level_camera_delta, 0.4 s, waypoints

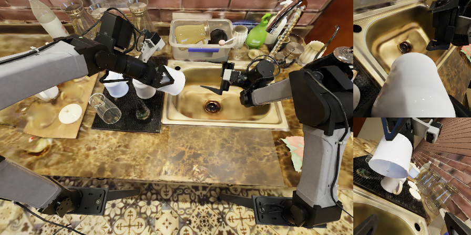R 106 436 390, -99 -9 13, 16 -63 76, 91. L -54 394 338, 70 68 23, 64 -44 -63, 86. Camera 734, -2 90 43, 100 2 0

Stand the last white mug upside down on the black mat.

R509516493493498499501 L451514453487490532460
